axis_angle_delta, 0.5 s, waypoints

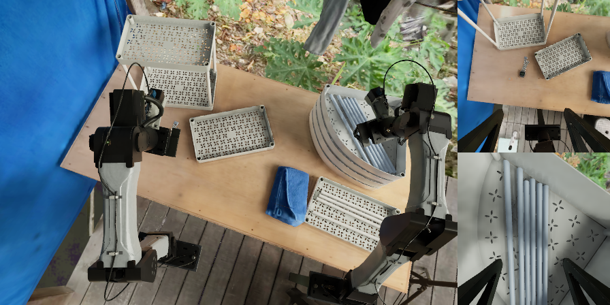R 470 -254 189, 33 18 -93, 53 -85 3, 92. L 273 327 298, 43 0 -90, -1 -100 -1, 92. Camera 20 89 1021, 32 7 -94, 21 -98 1

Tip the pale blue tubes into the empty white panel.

right position: 0.0 0.3 0.7; rotation: 0.73 -0.60 0.33 2.5
